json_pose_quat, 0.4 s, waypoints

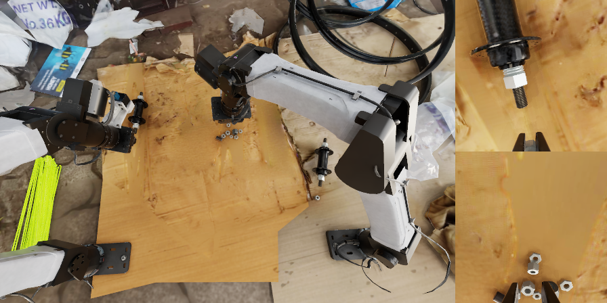R 368 -13 45, 16 8 -98, 6 -100 -7, 21. L 314 279 40, 31 -8 -95, -25 -97 0, 10. Camera 76 7 547, 35 -2 -94, -5 -100 1
{"right": {"position": [0.368, -0.013, 0.045], "rotation": [0.036, -0.996, -0.026, -0.079], "gripper": 0.021}, "left": {"position": [0.314, 0.279, 0.040], "rotation": [0.021, 0.979, -0.125, 0.160], "gripper": 0.010}}

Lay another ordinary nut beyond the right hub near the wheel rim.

{"right": {"position": [0.372, -0.016, 0.038], "rotation": [0.035, -0.996, -0.012, -0.080]}, "left": {"position": [0.315, 0.277, 0.026], "rotation": [0.021, 0.979, -0.122, 0.160], "gripper": 0.000}}
